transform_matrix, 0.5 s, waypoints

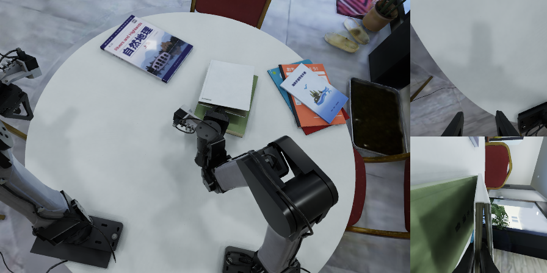R 393 -38 79, 97 -5 -23, 22 -2 97, 8. L 225 436 111, 0 -24 -97, -25 -94 24, 39. Camera -6 21 717, 42 -5 -90, 19 -97 15
right matrix: 0.052 0.225 0.973 0.393 0.999 -0.021 -0.048 -0.038 0.010 0.974 -0.226 0.079; gripper: 0.008
left matrix: 0.968 -0.250 -0.004 0.225 -0.243 -0.939 -0.245 0.436 0.058 0.238 -0.970 0.111; gripper: 0.039

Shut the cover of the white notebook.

right matrix: 0.088 0.223 0.971 0.390 0.996 -0.005 -0.089 -0.046 -0.015 0.975 -0.222 0.075; gripper: 0.000
left matrix: 0.968 -0.250 -0.004 0.225 -0.243 -0.939 -0.244 0.436 0.057 0.237 -0.970 0.111; gripper: 0.040
